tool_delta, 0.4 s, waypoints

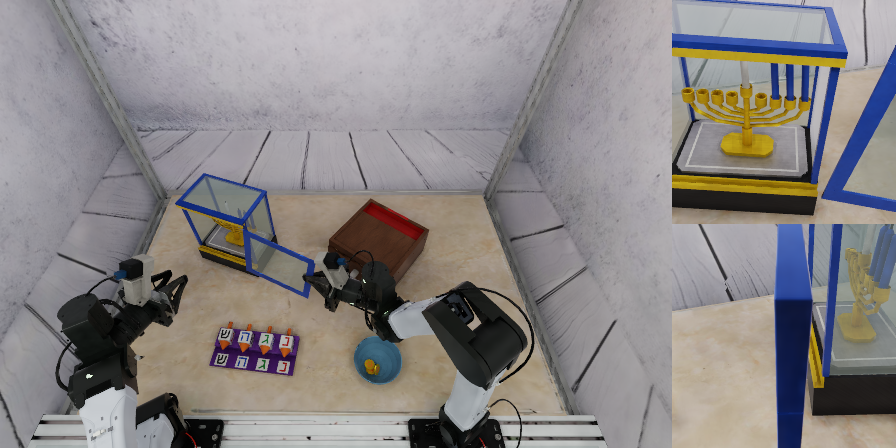R -69 723 449, -92 9 38, 38 2 92, 3. L -341 633 392, 35 19 92, 94 -7 -35, 39. Camera 879, 0 76 65, 100 0 0

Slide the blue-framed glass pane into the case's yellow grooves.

R501497499502501498497 L499504498499501501501
